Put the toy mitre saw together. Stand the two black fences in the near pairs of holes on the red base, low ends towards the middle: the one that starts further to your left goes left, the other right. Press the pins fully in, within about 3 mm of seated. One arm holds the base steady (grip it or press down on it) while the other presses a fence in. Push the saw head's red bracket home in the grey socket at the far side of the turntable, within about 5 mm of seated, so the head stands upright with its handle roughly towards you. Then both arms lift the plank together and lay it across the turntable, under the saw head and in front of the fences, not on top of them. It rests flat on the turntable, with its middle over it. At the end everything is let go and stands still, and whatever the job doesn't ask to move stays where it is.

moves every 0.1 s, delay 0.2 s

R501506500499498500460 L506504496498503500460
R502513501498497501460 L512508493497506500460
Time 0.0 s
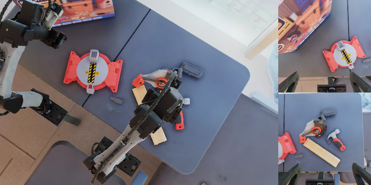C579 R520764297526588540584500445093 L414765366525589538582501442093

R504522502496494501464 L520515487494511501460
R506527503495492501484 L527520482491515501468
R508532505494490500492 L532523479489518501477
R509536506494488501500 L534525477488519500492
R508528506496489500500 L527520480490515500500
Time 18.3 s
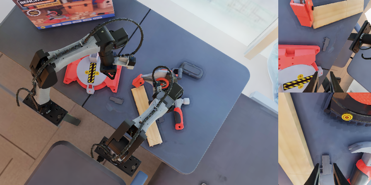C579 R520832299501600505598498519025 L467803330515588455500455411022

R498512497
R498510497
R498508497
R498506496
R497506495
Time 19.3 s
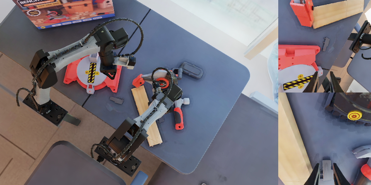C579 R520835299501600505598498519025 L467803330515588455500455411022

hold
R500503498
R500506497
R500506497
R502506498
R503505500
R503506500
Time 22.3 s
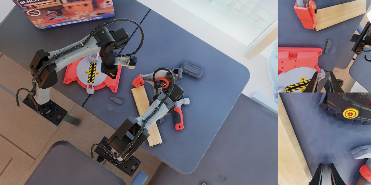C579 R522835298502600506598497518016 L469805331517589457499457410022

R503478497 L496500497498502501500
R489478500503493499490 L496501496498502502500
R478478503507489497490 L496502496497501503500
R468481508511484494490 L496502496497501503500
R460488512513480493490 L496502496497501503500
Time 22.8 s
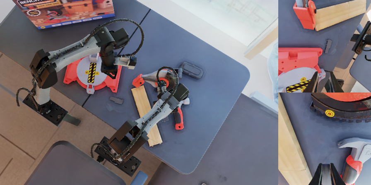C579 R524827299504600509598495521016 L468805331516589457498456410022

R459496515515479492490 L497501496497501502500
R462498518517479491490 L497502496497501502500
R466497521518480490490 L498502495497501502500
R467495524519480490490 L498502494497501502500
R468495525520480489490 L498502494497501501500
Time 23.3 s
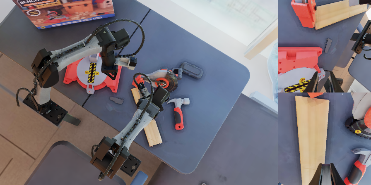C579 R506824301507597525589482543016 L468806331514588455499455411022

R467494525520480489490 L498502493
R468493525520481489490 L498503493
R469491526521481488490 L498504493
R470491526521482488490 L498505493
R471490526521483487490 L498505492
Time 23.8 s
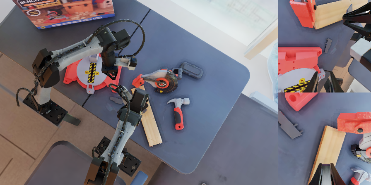C579 R491823307508589546572463559016 L468807330514588455499455411022

R473488526521484486490 L498505493
R474486526522485485490 L498505493
R474484527523486485490 L498505493
R475482527523486485490 L498505493
R475480528524487485490 L498504492
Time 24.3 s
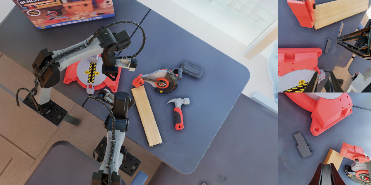C579 R476822312504577564549443566016 L468808330513588455498455411022

R477479527524488485490 L498503493
R485480523520492489490 L498502493
R489480522519494490490 L498502494
R490482520518495491490 L498502493
R487485517516494492490 L497502493
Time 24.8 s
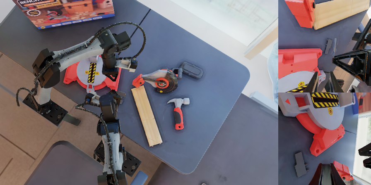C579 R466819319501564577528426561016 L469809330513588455498455411022

R489486515515495493490 L498500494
R494485513513497495490 L499499495
R495486512512498496490 L500498495
R495487511511498496490 L499498495
R493489510511497496490 L499497496
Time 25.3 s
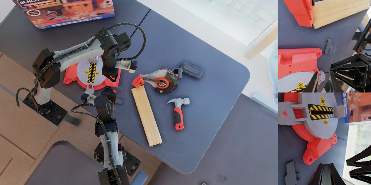C579 R462817322498556583517419556016 L468811329512588454499454411022

R493490509511497496490 L500497498
R493489509511497496490 L500497499
R495488509510498497490 L500497499
R498488508509500498490 L500497500
R500490507508501499490 L500497500
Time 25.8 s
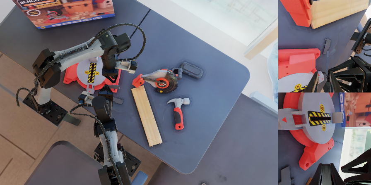C579 R459816323496552585510415552016 L468811328512587452499452412022

R501491506507501500490 L500497500
R501492505506501500490 L500498500
R501493504506501500490
R501493504505501500490
R500494504505501500490
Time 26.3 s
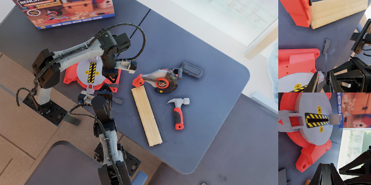C579 R459815324496550587510414550016 L468810328513587453499452412022

R499494503503501500490
R499497502
hold
hold
hold
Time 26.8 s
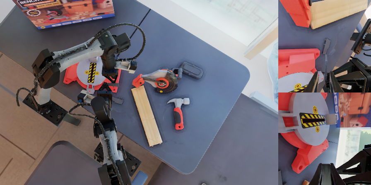C579 R459814325497546588510412547016 L468810328513587453499452412022

hold
L502503497
L504505494
L506507492500501500500
L505508494
L504509496
L503511497
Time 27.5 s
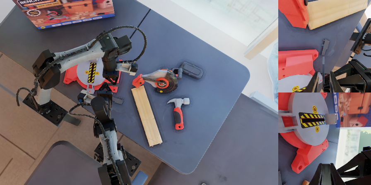C579 R459814325497547588510412547016 L469811325512587453498453412022

L503510497
L504509497
L504506499
L504504500
L503502501
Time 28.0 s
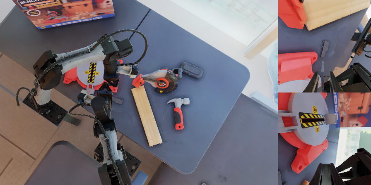C579 R459814325497547588510412547016 L469814324511587453498452412022

L502502501
L502502500
L501502500
hold
hold
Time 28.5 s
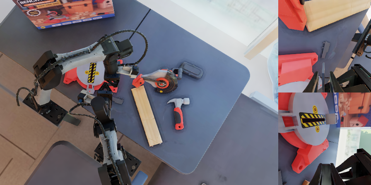C579 R459814325497547588510412547016 L470815324512587453498453412022

hold
hold
L500500500500500500478
L500500500500500501478
L500500500500500501492
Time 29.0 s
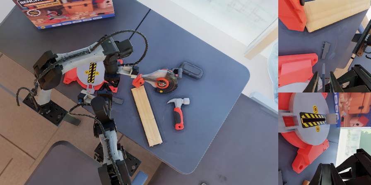C579 R459814325497547588510412547016 L470815324513587453498453412008

hold
hold
hold
hold
hold
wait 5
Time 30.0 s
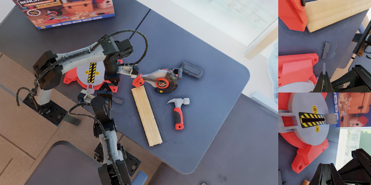C579 R459814325498547588510412547016 L470815324513588453498453412003

hold
hold
R500500499500500500514
R500500499500500500510
R500500499500500500508
L501502503
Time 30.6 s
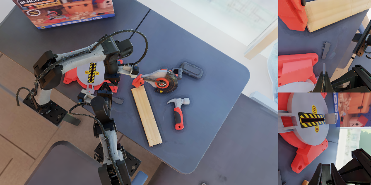C579 R459814325498547588510412547027 L470814323511587452499452412003

L501502505
L501502505
L502502505
R500499499 L502502504
R501497494 L502502503
R501495489 L501501503
R501495487499499504500 L498501509508502496498
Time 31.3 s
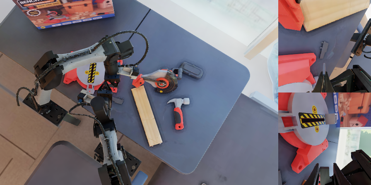C579 R459813325497547588510412547026 L470815323511587452499452412003

R502498487497498507500 L496502515515504493498
R503506495494497512500 L492501522522505492498
R503517502490495516500 L490494528526506490498
R501521510488493519500 L492489535529507489498
R496517515489490521500 L492490540530507490498
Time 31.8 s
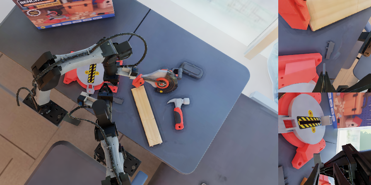C579 R460811322492546588518414547026 L468817327514592464492464407003

R493506520491488520500 L491497542528506493498
R492496521493487518500 L490501540526505494498
R491492517496488514500 L492501532520504496498
R493498513492488511500 L494503524515502496498
R495507507489488508500 L497504518510501496498
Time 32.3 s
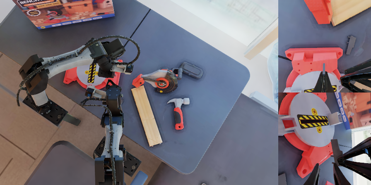C579 R462815330476556579531427561026 L465818338519598489483492402003

R498510507487489506500 L497505513507500497498
R497510501490491505500 L498501510506500497498
R496512496493493503500 L499498507505500497498
R497514494495495502500 L498498504504500498498
R499515496496496502500 L497497504503500499498
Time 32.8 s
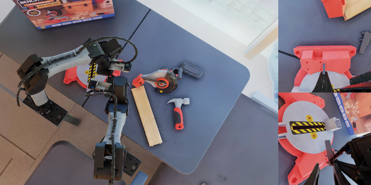C579 R461816334465561571530436570026 L464821342521598495482498402003

R500516497496496502500 L497497504503499499498
R501516498497497502500 L497497504503499499498
R500511499499497501500 L497497504503499499498
R500507499 L497497504503499499498
R500505499 L496497503
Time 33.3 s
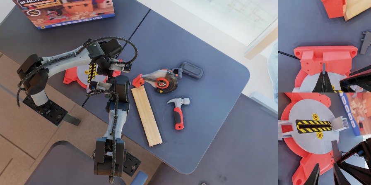C579 R461820334462564567529439574026 L465821343521598495481499402003

R500505498 L496497503
R500506497 L497496503
R500506497 L499495503
R500507497 L500496502
R500506496
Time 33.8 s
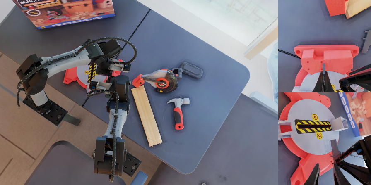C579 R461820334462563568528438573026 L464820343522598497482501402003

R500505497
R500502498
hold
hold
R500504499499501500473 L500502500499500499498
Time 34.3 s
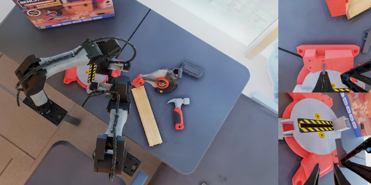C579 R461821334460563567528439574026 L464820344522597498482502402003

R500507498499501500473 L500505501
R500509498500501500490 L500507502498500498498
R500509498 L501507502497501496498
R500508499 L502505500497501497498
R500507500 L503502498498501497498
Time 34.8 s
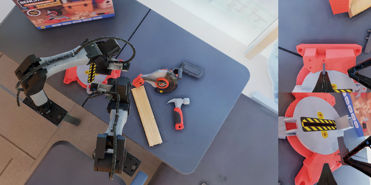C579 R461824332460564566528439575000 L463822345523597498483502401003

R500504501 L505500497498502497498
R500504502 L504500496498502498498
R500505503 L504499496498502498498
R500505502 L503499496
R500506501 L503499497
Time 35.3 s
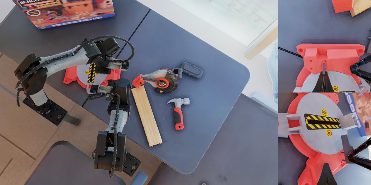C579 R461827332460563567528439574000 L463823345524597497483501402003

R500509500 L502500498
R501508499 L502500499
R501508498497501500500
R501508496496501500500
R500508495496501500500
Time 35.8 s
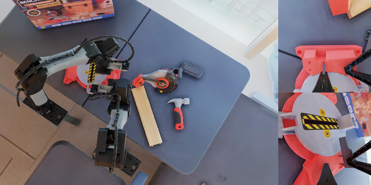C579 R461827333460560569527436572000 L463822344525597495482500402003

R500509495495501500500
R500509495495501500500
R500508495495501500500
R501508495496501500500
R501508495496501500500
R501508495496501500500
R501508495496501500500
R501508495496501500500 L500501501
R501508495496501500500 L501502501
R500508495496501500500 L501502501
R500508495496501500500 L500503501
R501508495496501500500 L500503501
R501508495496501500500 L500504501
R501508495496501500500 L499505500
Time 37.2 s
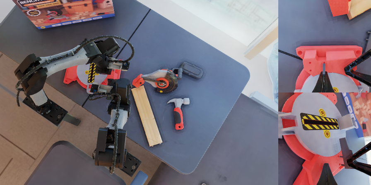C579 R460827334460560569527436572000 L464822345526596496482501402003

R501508495496501500500 L499506500
R501508495496501500500 L498507499
R501508495496501500500 L497507499
R501508495496501500500 L496508498
R501508495496501500500 L494508497
